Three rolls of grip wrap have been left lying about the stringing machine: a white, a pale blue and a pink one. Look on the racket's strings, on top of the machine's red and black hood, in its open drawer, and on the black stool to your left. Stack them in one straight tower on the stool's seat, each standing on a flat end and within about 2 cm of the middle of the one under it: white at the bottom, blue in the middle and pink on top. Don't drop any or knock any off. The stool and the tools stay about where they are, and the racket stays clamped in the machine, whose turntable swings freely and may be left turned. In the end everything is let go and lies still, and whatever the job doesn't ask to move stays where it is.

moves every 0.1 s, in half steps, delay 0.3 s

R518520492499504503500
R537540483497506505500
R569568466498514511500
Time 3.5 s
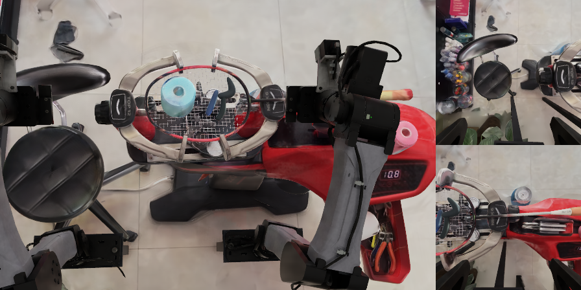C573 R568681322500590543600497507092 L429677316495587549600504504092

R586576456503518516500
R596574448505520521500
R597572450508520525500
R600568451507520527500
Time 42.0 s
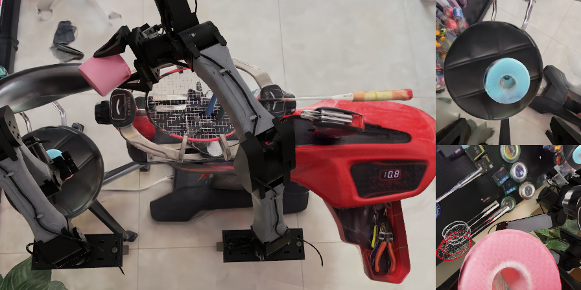C573 R461688336409536477542581459078 L410795310478587543586497551092

L554294541579522452500
L574304524571534446500
L594320504562542439500
L616334492550552436500
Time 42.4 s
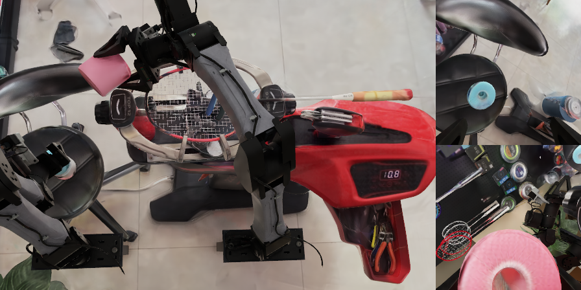C573 R461688336409536477542581459078 L412765316487566574582466546092

L626340487546558436500
L637342485541562440500
L639338487536564445500
L648342488531566454500
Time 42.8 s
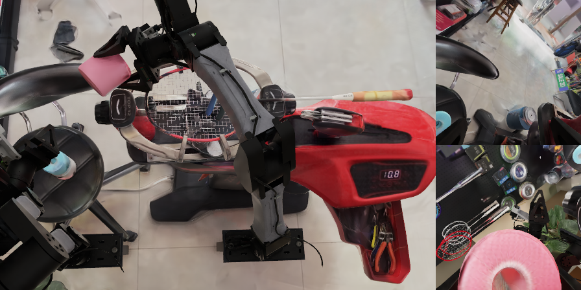C573 R461688336409536477542581459078 L419736319508537592577439518092

L656344487529568461500
L644360489526562470500
L628370490525554481500
L594396498522540490500
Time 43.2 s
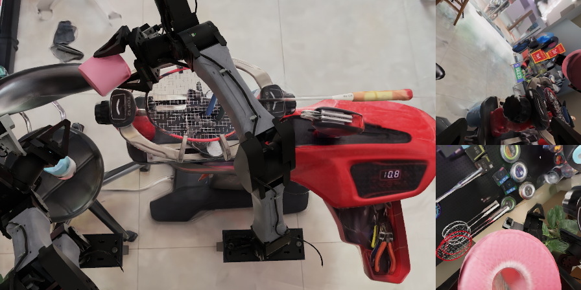C573 R461688336409536477542581459078 L438714318539515591560421487092

L568414502522530497500
L535436503522516501500
L517454501518508502500
L506460500516502505500
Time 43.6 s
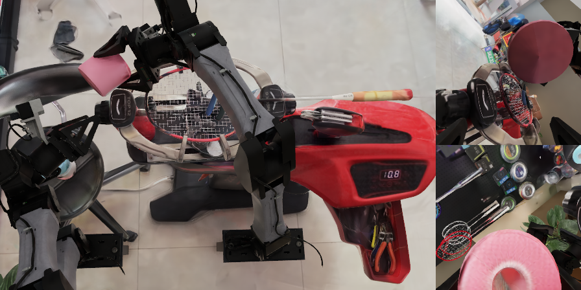C573 R461688336409536477542581459078 L456701318563504578543415469092

L506462498516502505500
L506462498516502505500
L506462498517502507500
L504466499517502507500
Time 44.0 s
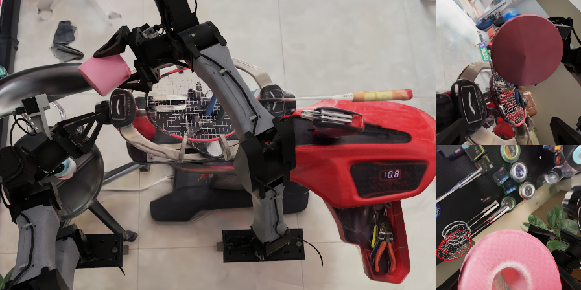C573 R461688336409536477542581459078 L459699318566502575540415467092

L504474499515502506500
L502488499507500502500
hold
hold
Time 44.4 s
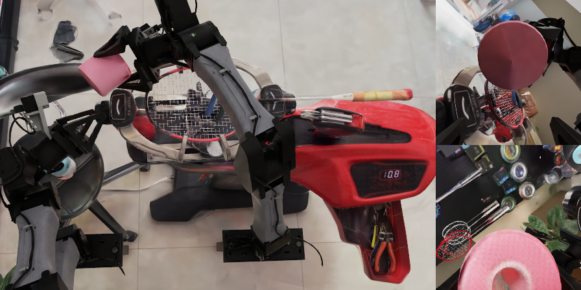C573 R461688336409536477542581459078 L459696318566499575541417462092

hold
hold
L511502520
L524500540
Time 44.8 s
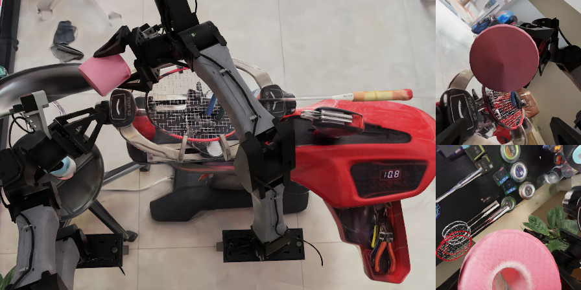C573 R461688336409536477542581459078 L459694318567497574542419459092

L528490562
L518480578
L498470581503492503500
L488464576505494503500
L482472559503494503500
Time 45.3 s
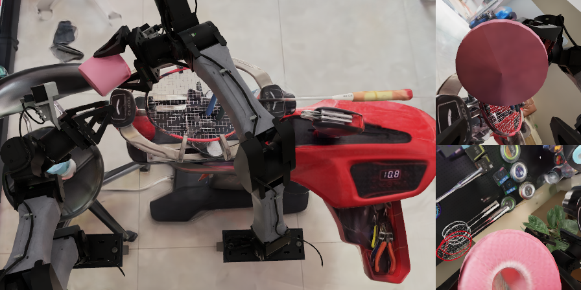C573 R461688336409536477542581459078 L464694324569498572540417460092

L483484542
L487498523
L490504514
R502506499 L492510509
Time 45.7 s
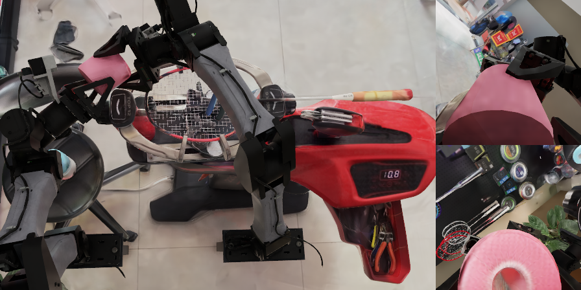C573 R461687336409535477542581459078 L464687335567497574541418459092

R500506500 L494510508
R500506500 L494510508
R499506498 L494510508
R500506500 L494512506
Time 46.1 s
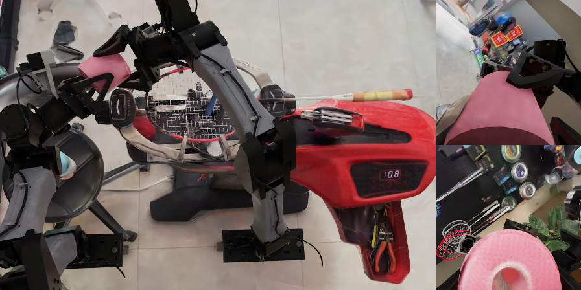C573 R461687336409535477542581459078 L463686336567496574541419458092

R500506500 L495512504
R500506500 L496512501
R502506499 L498510501
R502506499 L497506499
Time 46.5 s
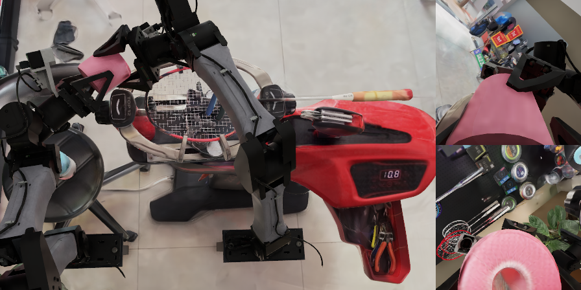C573 R461687336409535477542581459078 L463686337567496574541419458092

R500506500 L499504498
R499506498
R499506498
R502506499
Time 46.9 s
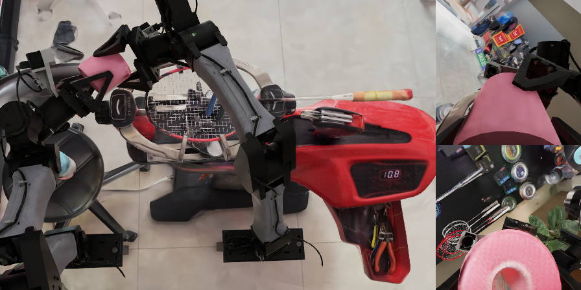C573 R461687336409535477542581459078 L463687337567498574542419460092

R502506499
R500506500
R499504498
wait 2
L500502500500500500471
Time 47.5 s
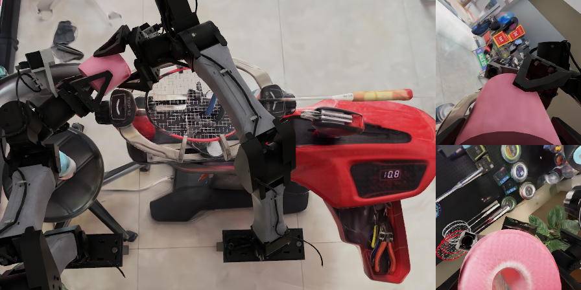C573 R461687336409535477542581459078 L462687337567498574542419460092

L500502500500500500471
L500502500500500500485
L502500499500502500486
L502500499500500500486
L502500499500502500486
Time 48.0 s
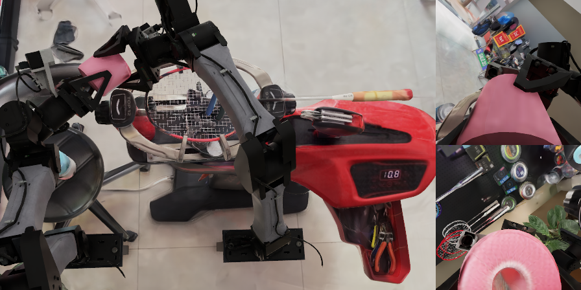C573 R461687336409535477542581459078 L462687337567498575542418460078

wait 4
R500502500499500498514
R500502500499500498514
R500502500499500498512
hold
L498496501
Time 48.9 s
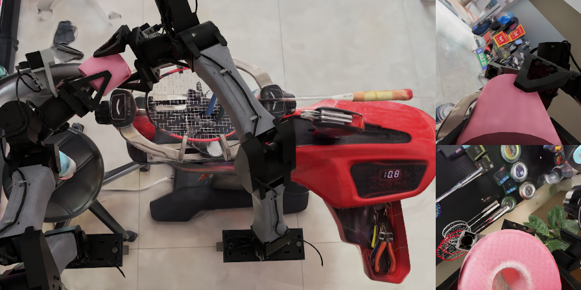C573 R461687336409536477542581459085 L462688337567498574542418460078

L498496501
R522488507 L479498482
R547478514 L461498465
R587464525503504503500 L427518466495486504490
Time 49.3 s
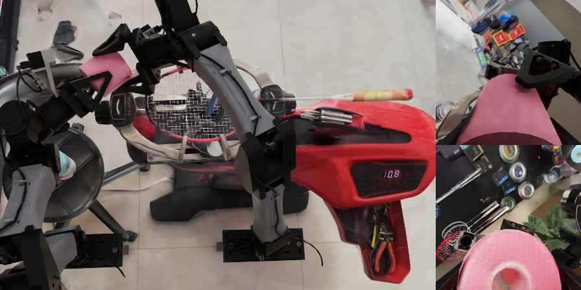C573 R461688336410536477543580458091 L463688337567498574542418460078

R623458539501508504500 L412538471487478506490
R646466550497516503500 L395574483475470513490
R648470551497520505500 L382608489465464516490
R641488555494524506500 L384634489456462521490
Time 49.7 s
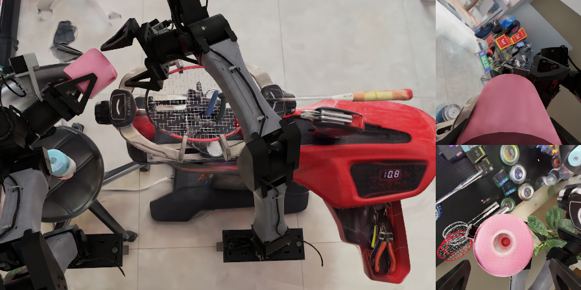C573 R468684339410538480543580458091 L453687335563499578545419462078

R636496559494528506500 L388644487454462526490
R633494567496532508500 L399658484448464533490
R629494575499534509500 L404668478443464538490
R612496570499532509500 L418676469438468542490
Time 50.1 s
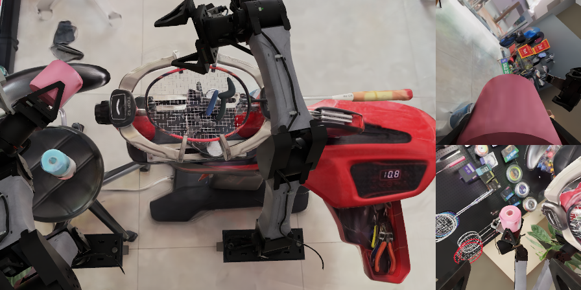C573 R493680350408539495536580452091 L434700333545515588557419484078

R598498564499528509500 L426680462435470545490
R569502553499520509500 L436682454429476547490
R549504545499514509500 L443686445426482548490
R525504531499506509500 L453690438421490546490
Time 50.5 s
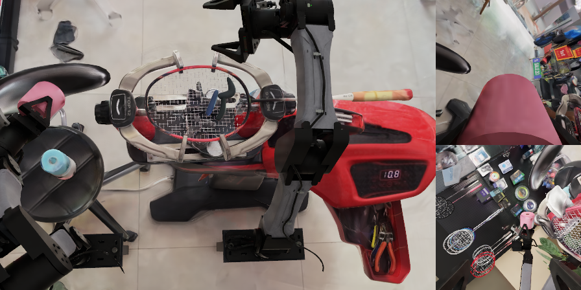C573 R514678361409539514526580446091 L421724331525544586568429516078

R510502522499502509500 L463688434418496545490
R503502516501500508500 L465682434417504543490
R502502512498500507500 L459670440419508540490
R502502512498500507500 L456646452426512536490
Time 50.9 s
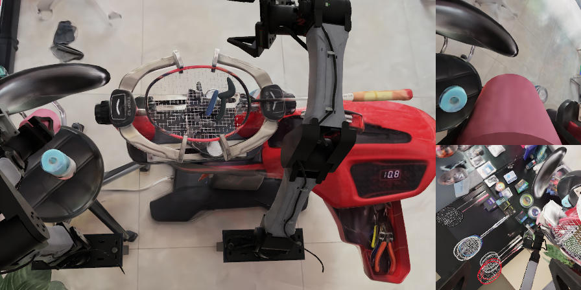C573 R521679367410538521521580444091 L414752325507575566578454544078

R502502512498500507500 L460628457430516530490
R501504510498500507500 L474594462448514522490
R503502508500500506500 L489572461461510515490
R501498504 L501540460473506509490
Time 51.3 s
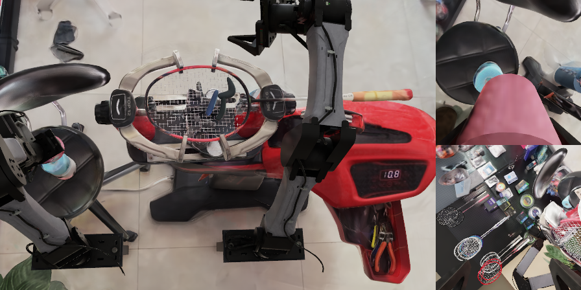C573 R521679367410538521521580444091 L409779319497594533584485551078

L505524465479504505490
L505512471484502503490
R499504498 L508510474486502503490
R499504498 L509510471485502501490
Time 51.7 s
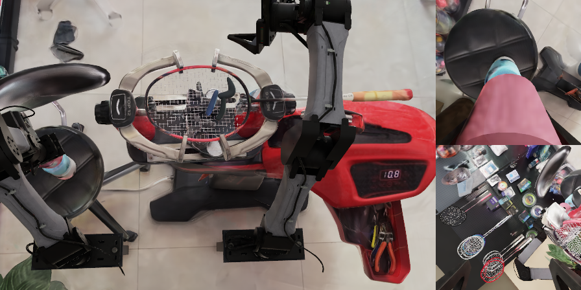C573 R522679369409536522518581444091 L406789317491598520587498549078

R499504498 L511510471485502501490
R499504496 L510510473487502500490
R499504498 L511508477489502499490
L508508480491502499490
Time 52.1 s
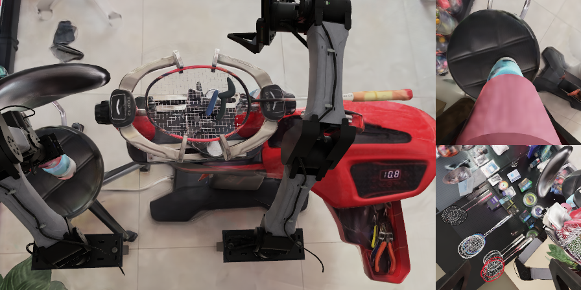C573 R522678369409535522518581445091 L405789317490598519587499549078

R499496498 L508504485493500498490
R499496498 L505504490
R499496498 L504502494
R499496498
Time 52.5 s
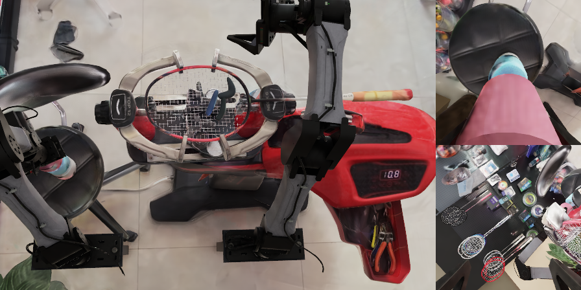C573 R522679369409535521518580443091 L406790315489598515588502548078

R499496498
R499496498
R499496498
R499496498
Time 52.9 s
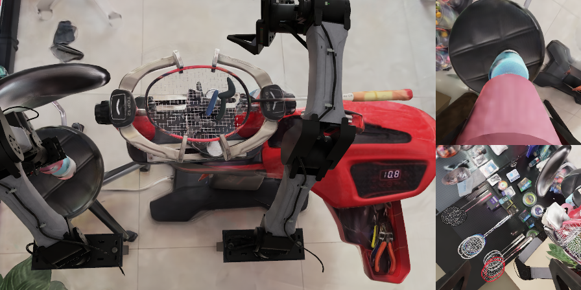C573 R522679369409535521518580443091 L407790314490599514588502548078

R500496500
R500496500
R500496500
R499496498
hold
R500496500
R500496500
hold
L495506510
L488512521
L482522529
L477522539
L480522534507500502490
L484520527507500502490
L485512524507500502490
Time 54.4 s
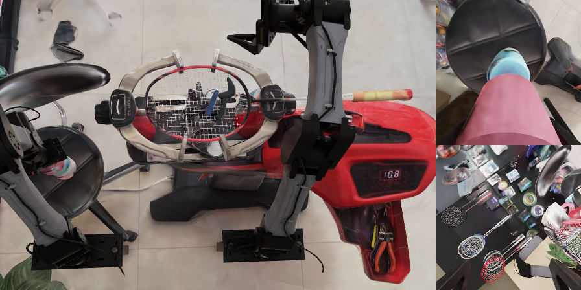C573 R522679369409535521518580443091 L406793315491599511588502548078

L482502529510500503490
L479492537512500504490
L479490537513500506490
L480492534512500504490
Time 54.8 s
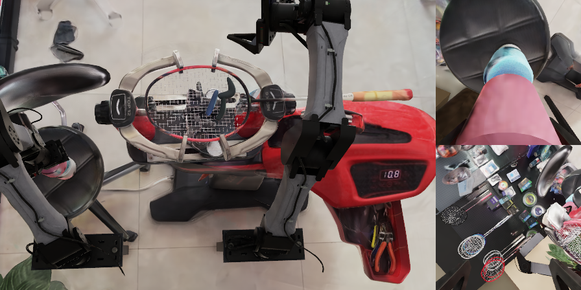C573 R522679369409535521518581444091 L407797314493599508588502547078

L480492534512500504490
L481492532512500504490
L486494522510500503490
L493496511
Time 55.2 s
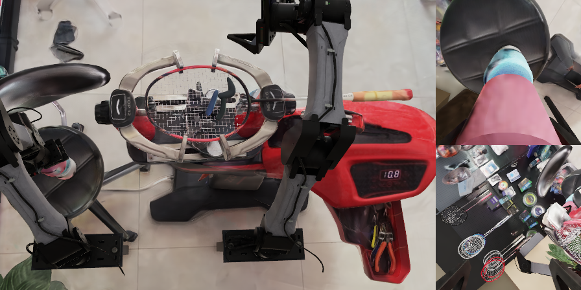C573 R522679369409535521518581444091 L406797315493599509588502547078

L497498505
hold
hold
hold
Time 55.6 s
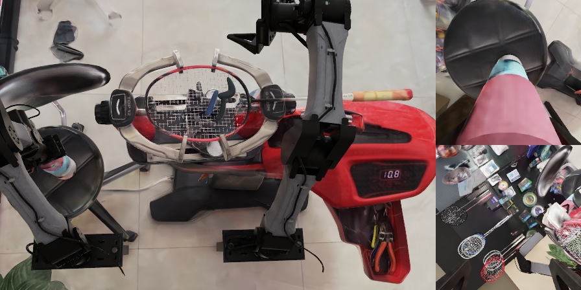C573 R522679369409535521518581444091 L405797318490599513588502548078

hold
L500498500500500500516
L500498500500500500516
L500498500500500500512
hold
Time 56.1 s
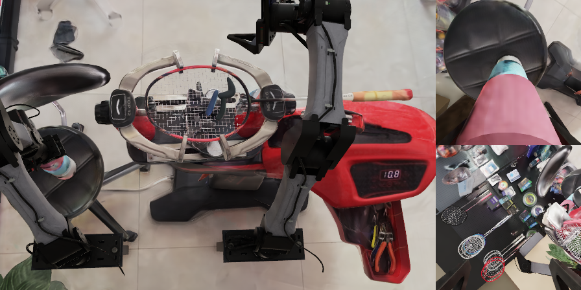C573 R522679369409535521518581444091 L405797318490599513588502547079

hold
hold
L502490499
L501482497
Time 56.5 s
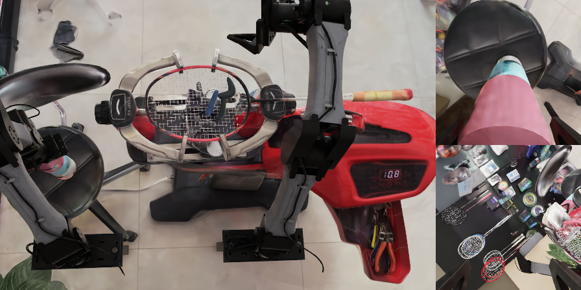C573 R522679369409535521518581444091 L405797318490599513588502547092

L504456494
L505428490
L509400484
L517390469494500496500
L522414459489500493500
L526438451485500492500
L529476448482500491500
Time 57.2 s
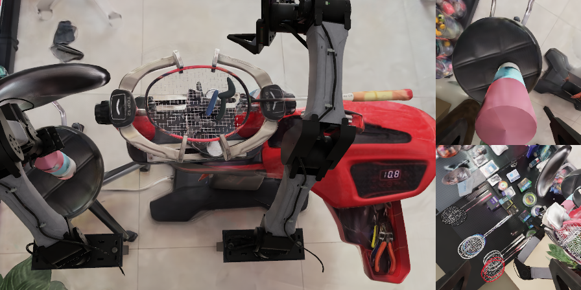C573 R522679369409535521518581444091 L403785322487597519588502548092

L528496451482500491500
L524504458485500492500
L519502464489500493500
L517500469490500495500
